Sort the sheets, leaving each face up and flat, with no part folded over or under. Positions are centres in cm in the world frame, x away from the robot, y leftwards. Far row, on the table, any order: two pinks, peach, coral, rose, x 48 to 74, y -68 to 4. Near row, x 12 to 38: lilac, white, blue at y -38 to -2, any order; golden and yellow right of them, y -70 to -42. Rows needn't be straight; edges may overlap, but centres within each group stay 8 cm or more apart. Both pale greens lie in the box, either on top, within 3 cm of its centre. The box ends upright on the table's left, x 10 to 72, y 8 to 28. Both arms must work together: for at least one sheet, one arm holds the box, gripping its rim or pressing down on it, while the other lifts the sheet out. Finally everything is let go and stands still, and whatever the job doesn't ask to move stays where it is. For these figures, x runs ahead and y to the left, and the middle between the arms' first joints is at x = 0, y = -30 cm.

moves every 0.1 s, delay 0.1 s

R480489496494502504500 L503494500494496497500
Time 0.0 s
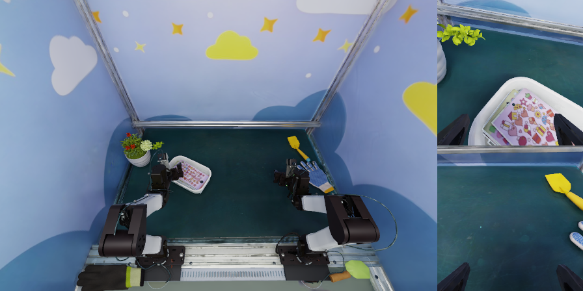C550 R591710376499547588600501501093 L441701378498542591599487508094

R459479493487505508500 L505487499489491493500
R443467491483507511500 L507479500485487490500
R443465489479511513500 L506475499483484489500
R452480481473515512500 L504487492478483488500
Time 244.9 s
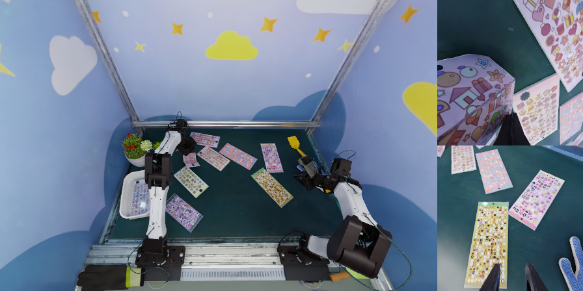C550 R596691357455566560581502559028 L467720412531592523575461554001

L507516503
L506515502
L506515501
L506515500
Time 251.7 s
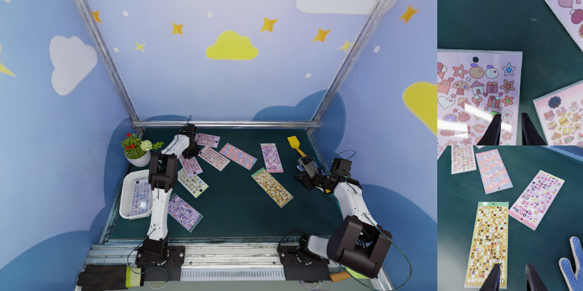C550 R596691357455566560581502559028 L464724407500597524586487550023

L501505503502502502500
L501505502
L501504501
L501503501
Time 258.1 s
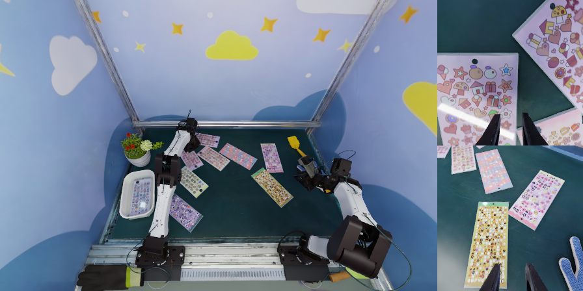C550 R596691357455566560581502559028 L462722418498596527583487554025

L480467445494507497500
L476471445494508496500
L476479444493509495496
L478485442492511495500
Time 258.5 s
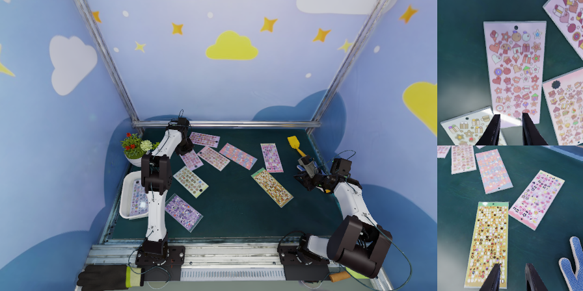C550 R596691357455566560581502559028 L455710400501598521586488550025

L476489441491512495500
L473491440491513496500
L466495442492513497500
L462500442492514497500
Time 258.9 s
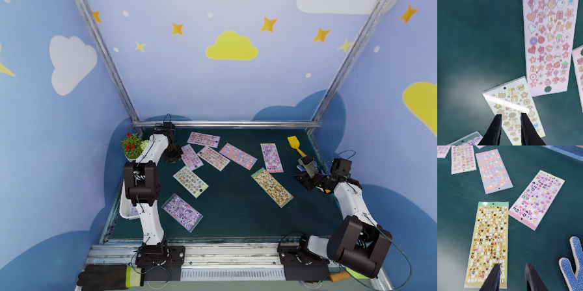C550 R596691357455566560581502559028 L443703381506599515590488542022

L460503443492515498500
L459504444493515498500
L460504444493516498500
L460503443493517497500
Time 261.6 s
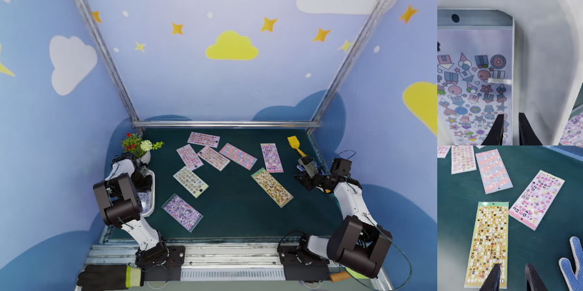C550 R596691357455566560581502559028 L414720348508600500598492518017

L494508504500498505500
L495505503500498504500
L496503501500498503500
L497501501499498503494
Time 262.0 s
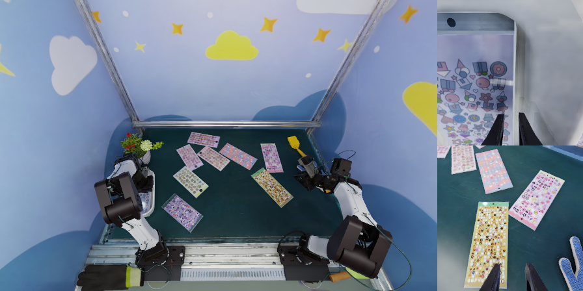C550 R596691357455566560581502559028 L413722348507600501598493518017

L497501501499498503494
L497501501499498503500
L497501501499499503500
L498500501
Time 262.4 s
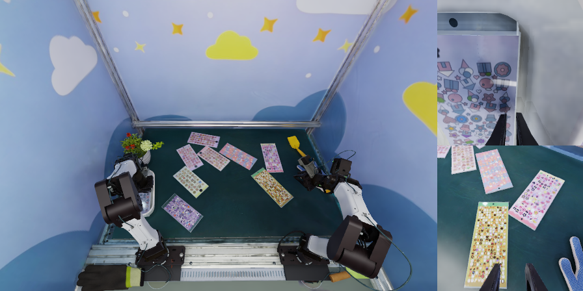C550 R596691357455566560581502559028 L413722348505600500598495519012

hold
hold
hold
hold
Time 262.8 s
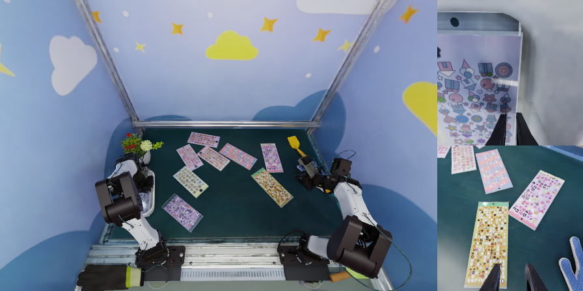C550 R596691357455566560581502559028 L413722348504600500598496519012

hold
hold
L500499501501500499495
L500499501501500500495
L499499501501500500495
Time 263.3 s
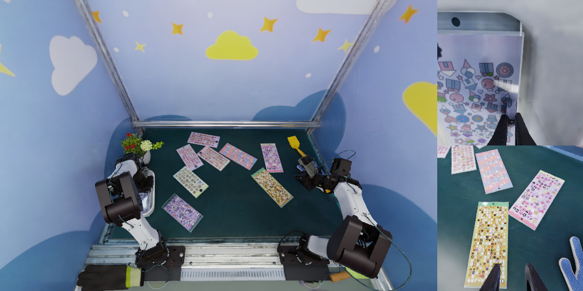C550 R596691357455566560581502559028 L412722348504600499598496519009

L499499501501500500495
L499499501501500500495
L499495501501500500504
L499491501
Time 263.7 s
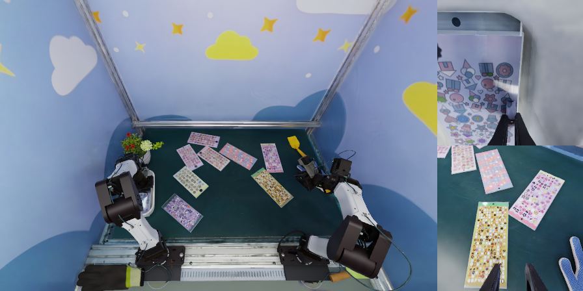C550 R596691357455566560581502559028 L412722348504600500598496519009

L499485501
L498480500
L497475499
L496471497
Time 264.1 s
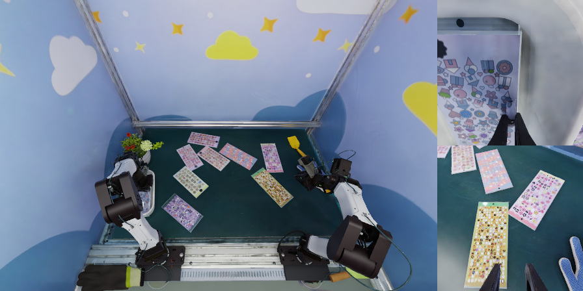C550 R596691357455566560581502559028 L412719349504600499598496519009

L498475497
L498482497
L500489496
L501492496
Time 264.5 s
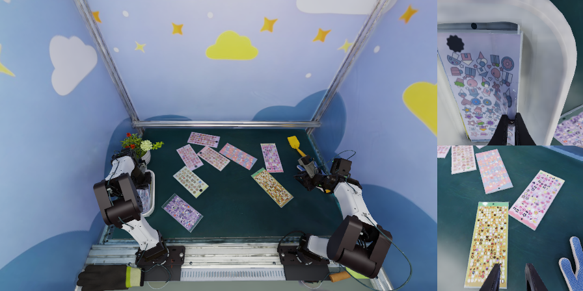C550 R596691357455566560581502559028 L411715350504600500598496520009

L500492496
L500492496
L500492497
L500494499
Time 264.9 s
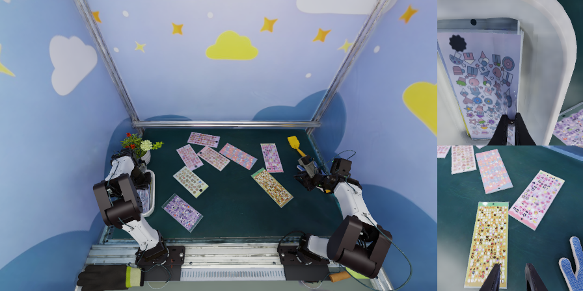C550 R596691357455566560581502559028 L411714349504600500598496519009

L500497500
hold
hold
hold
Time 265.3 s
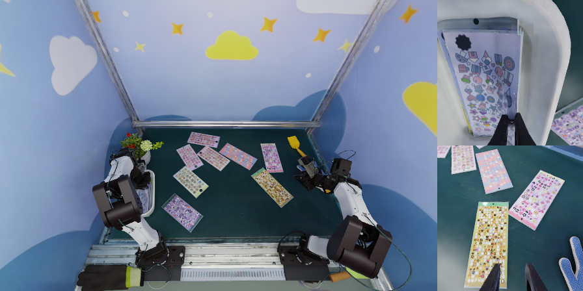C550 R596691357455566560581502559028 L411713348504600500598497519009

hold
L503509501
L505517501
L507523501
L507527500
L507524502
L506522503
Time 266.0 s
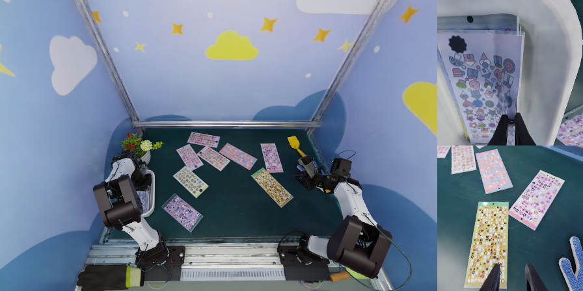C550 R596691357455566560581502559028 L412717348503600501598497518009

L505518502499499499509
L504516500
L505514499498498499500
L505514499497498498500
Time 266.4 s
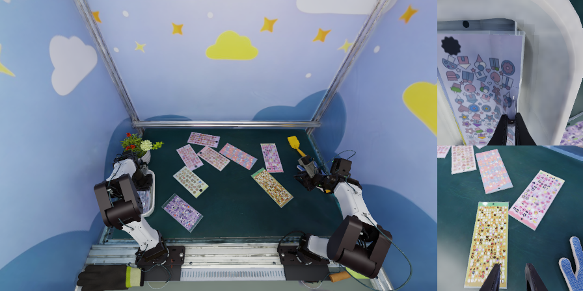C550 R596691357455566560581502559028 L412718349503600502598497518009

L505514498497498498500
L505513498497499498514
L504510498
L503506498499499499496
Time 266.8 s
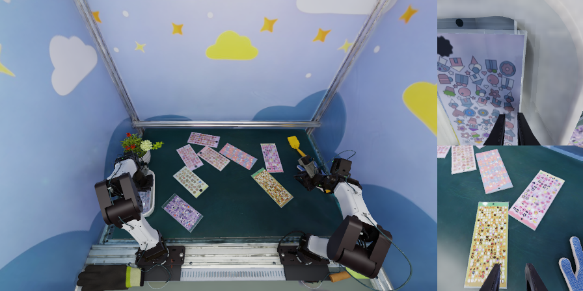C550 R596691357455566560581502559028 L413720349504600501598496519019

L501503500500499500491
hold
hold
hold
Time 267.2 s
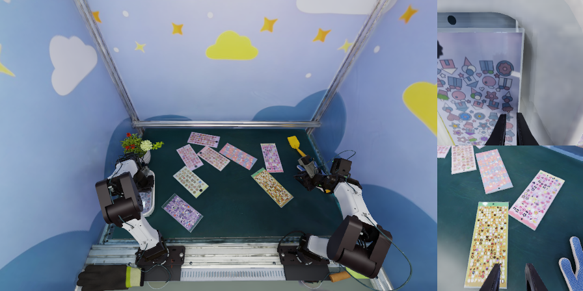C550 R596691357455566560581502559028 L413721349504600500598496520013

hold
L500500499499501500507
L500500499499501500507
hold
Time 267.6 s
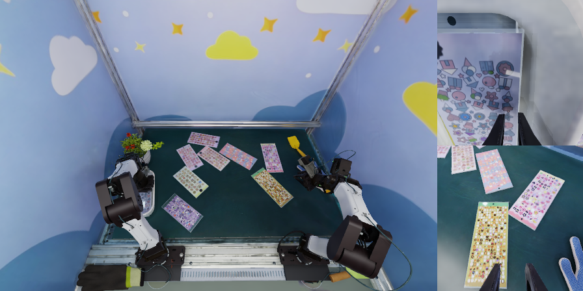C550 R596691357455566560581502559028 L413722349504600500598496520017

hold
hold
hold
hold
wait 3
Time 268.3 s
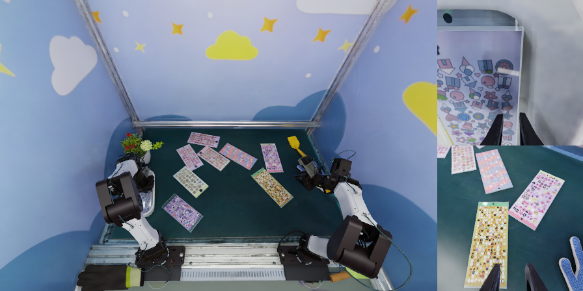C550 R596691357455566560581502559028 L413722348504600500598496520019

L499499501
L499499501
L499499502
L499499502
L499499501
hold
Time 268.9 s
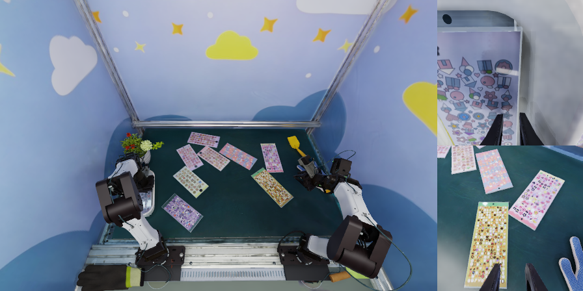C550 R596691357455566560581502559028 L413722349504600500598496519019

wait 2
L500499502
L500498504
L500498504501499500494
L500499503500499500494
L500501500500499500492
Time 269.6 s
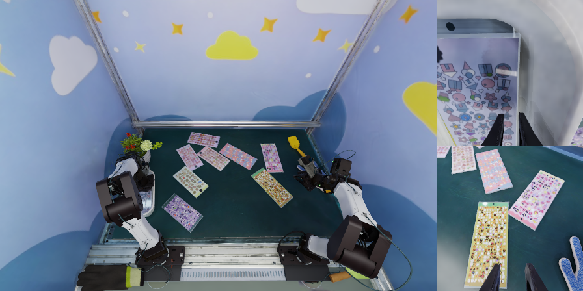C550 R596691357455566560581502559028 L413721350504600500598496519014

hold
hold
hold
hold
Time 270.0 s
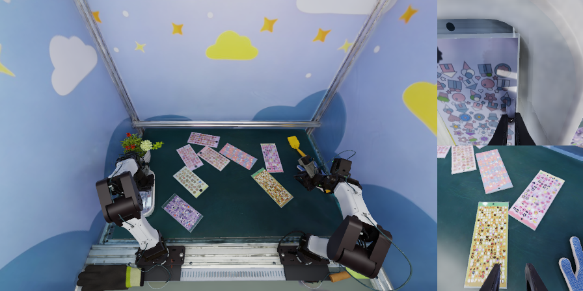C550 R596691357455566560581502559028 L413721350504600500598496519009

hold
L500501500500499500495
L500501500500499500495
L500500500500499500495
L500501500500500500495
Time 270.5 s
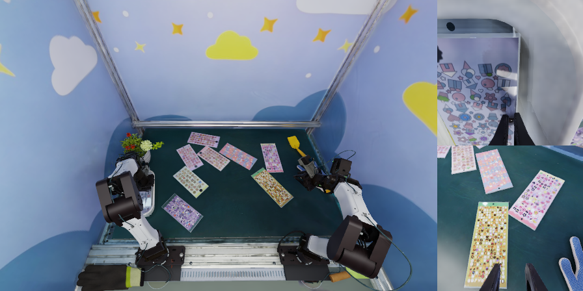C550 R596691357455566560581502559028 L413721350504600500598496519008

L500500500500500500495
L500500500500500500504
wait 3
L500500500500500500514
L500500500500500500508
hold
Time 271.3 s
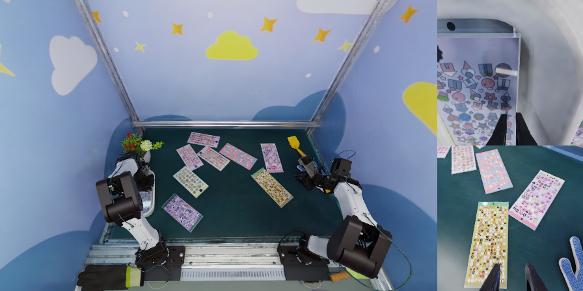C550 R596691357455566560581502559028 L413721350504600500598496519014

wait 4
L500501500
L500502500
L500502500
L500502500
